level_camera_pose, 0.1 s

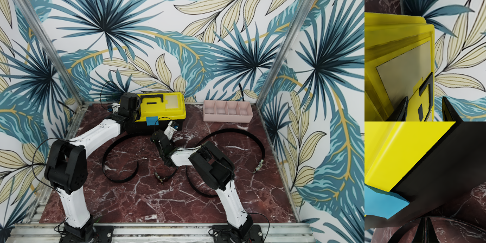R -104 811 567, -24 38 89, 72 69 -9, 0. L -221 687 652, -4 46 89, 1 -89 46, 44. Camera 894, 2 79 62, 100 -2 0
R474703392476538589572569491000 L445672413496546589501411546044

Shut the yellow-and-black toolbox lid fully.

R479694384475533591569572492000 L443668412494537593497407537044
